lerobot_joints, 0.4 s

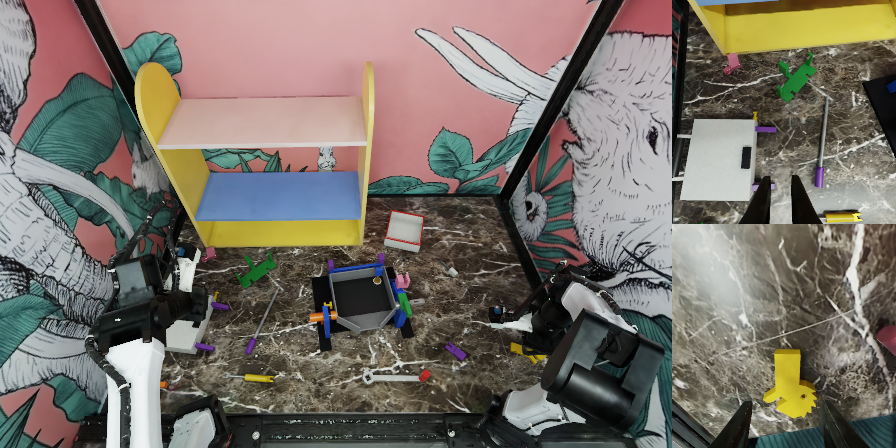R joints -34 86 51 -56 1 -102, 189 -436 53, -5 0 -100, 93 -37 -4, 47. L joints 19 50 56 -58 16 20, 238 334 222, 64 -7 -77, -11 -99 0, 14. Camera -112 36 878, 64 0 -77, -1 -100 0
{"right_j1.pos": -34.3, "right_j2.pos": 85.7, "right_j3.pos": 51.2, "right_j4.pos": -56.5, "right_j5.pos": 0.6, "right_j6.pos": -101.7, "right_grip.pos": 50, "left_j1.pos": 19.0, "left_j2.pos": 50.3, "left_j3.pos": 55.6, "left_j4.pos": -57.8, "left_j5.pos": 15.7, "left_j6.pos": 20.0, "left_grip.pos": 15}

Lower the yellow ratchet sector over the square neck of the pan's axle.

{"right_j1.pos": -34.8, "right_j2.pos": 85.7, "right_j3.pos": 45.4, "right_j4.pos": -48.6, "right_j5.pos": -0.8, "right_j6.pos": -102.0, "right_grip.pos": 52, "left_j1.pos": 19.0, "left_j2.pos": 50.3, "left_j3.pos": 55.6, "left_j4.pos": -57.8, "left_j5.pos": 15.7, "left_j6.pos": 20.0, "left_grip.pos": 14}
